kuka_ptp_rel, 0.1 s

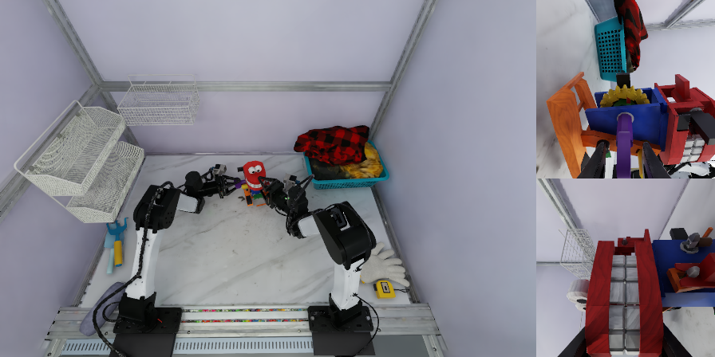R joints 24 110 44 64 -21 89, 431 -51 170, 72 69 -4, -2 -3 -100, 53. L joints -11 145 81 66 66 -88, 495 50 89, 22 -97 2, -6 1 100, 31. Camera -105 -70 883, 62 -1 -79, -1 -100 1

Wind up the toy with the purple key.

R: GRIP(12.0)
L: PTP_REL {A1 0.08, A2 0.10, A3 0.01, A4 -0.05, A5 0.11, A6 -0.08}
L: GRIP(25.9)
